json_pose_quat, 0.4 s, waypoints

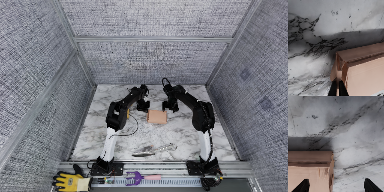R 391 -126 66, -1 4 -100, -10 -99 -4, 75. L 398 48 50, -7 -36 -93, -10 -93 36, 4. Camera -124 72 881, 64 0 -77, 0 -100 0
{"right": {"position": [0.391, -0.126, 0.066], "rotation": [0.019, -0.999, 0.050, 0.008], "gripper": 0.075}, "left": {"position": [0.398, 0.048, 0.050], "rotation": [0.183, 0.981, -0.058, -0.026], "gripper": 0.004}}

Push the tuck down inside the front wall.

{"right": {"position": [0.391, -0.127, 0.052], "rotation": [0.017, -0.999, 0.050, 0.009]}, "left": {"rotation": [0.183, 0.981, -0.058, -0.027], "gripper": 0.000}}
